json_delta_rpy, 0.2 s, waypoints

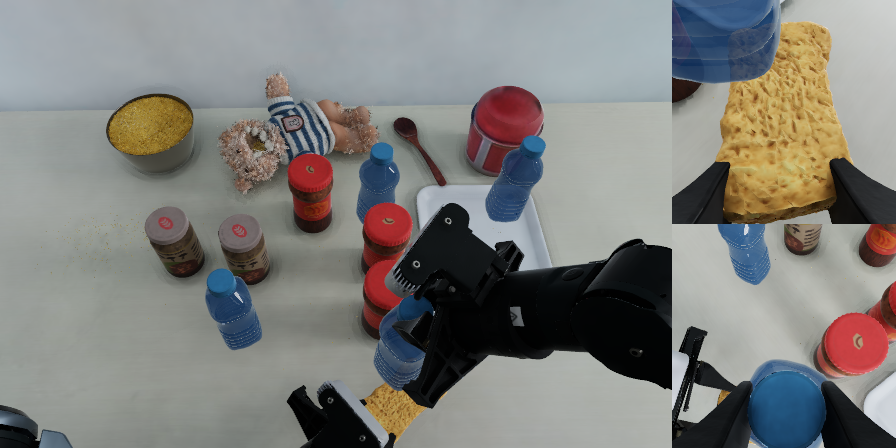R 196 -54 259, 35 47 -81, 80 -60 0, 33. L 137 -26 76, 53 -62 -58, -76 -65 0, 44. Camera 12 24 702, 55 0 -84, -1 -100 0

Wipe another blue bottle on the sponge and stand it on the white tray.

{"right": {"position": {"x": 0.7, "y": 1.8, "z": 2.7}, "rotation": {"roll": 0.7, "pitch": -0.5, "yaw": 0.0}, "grip": 0.00}, "left": {"position": {"x": 0.3, "y": 0.2, "z": -0.1}, "rotation": {"roll": 0.0, "pitch": 0.0, "yaw": 0.1}, "grip": 0.00}}
